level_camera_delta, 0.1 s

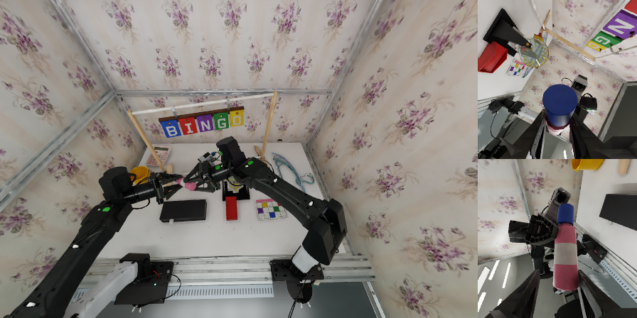R -164 471 281, -92 30 -24, 31 95 -1, 52. L -216 498 308, 86 20 47, -7 -87 49, 33. Camera 791, 1 77 64, 100 -1 0

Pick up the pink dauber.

R493514507496501498501 L500500500500500500489
